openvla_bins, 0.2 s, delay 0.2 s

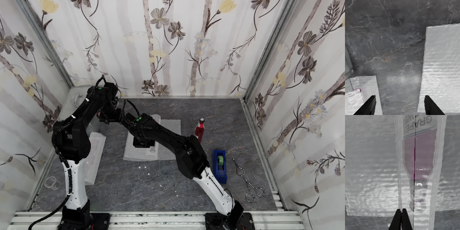R -134 155 918, 0 47 88, 100 2 -1, 4. L -313 40 963, -1 55 83, 100 1 0, 66. Camera 883, 1 -63 -77

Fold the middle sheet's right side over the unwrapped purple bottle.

122 121 120 131 128 128 38 128 128 128 128 128 128 215
